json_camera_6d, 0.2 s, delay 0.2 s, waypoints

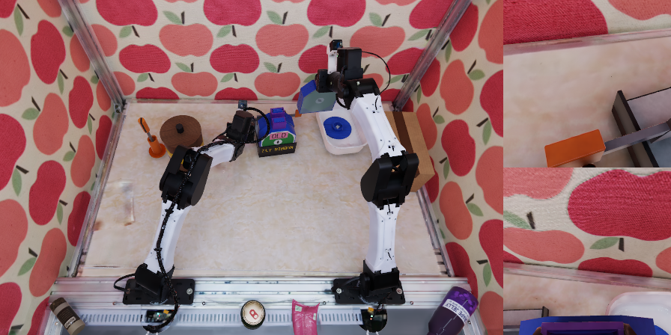R 238 -297 992, -15 -40 90, 99 -9 13, 45. L -32 -163 1160, 10 -45 89, 99 11 -5, 0. Camera 963, 1 -51 -86
{"right": {"position": [0.238, -0.297, 0.992], "rotation": [-0.027, -0.911, -0.412, 0.988, -0.086, 0.125], "gripper": 0.045}, "left": {"position": [-0.032, -0.163, 1.160], "rotation": [0.078, -0.887, -0.455, 0.992, 0.113, -0.050], "gripper": 0.000}}

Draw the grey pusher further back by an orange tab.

{"right": {"position": [0.182, -0.297, 1.000], "rotation": [-0.022, -0.890, -0.456, 0.987, -0.091, 0.131], "gripper": 0.000}, "left": {"position": [-0.037, -0.177, 1.157], "rotation": [0.056, -0.870, -0.490, 0.994, 0.093, -0.051], "gripper": 0.000}}
